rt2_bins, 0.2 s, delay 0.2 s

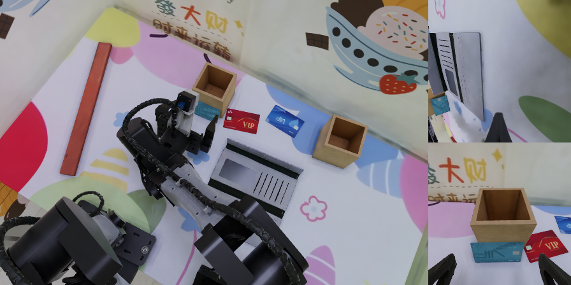R 319 175 86, 93 0 -37, 0 -100 0, 93. L 35 -23 48, 64 -6 -77, -77 -5 -63, 0. Camera 55 1 811, 28 14 -95, 44 -90 0

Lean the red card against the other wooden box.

0 129 120 132 139 152 115 2 128 128 128 128 128 128 255
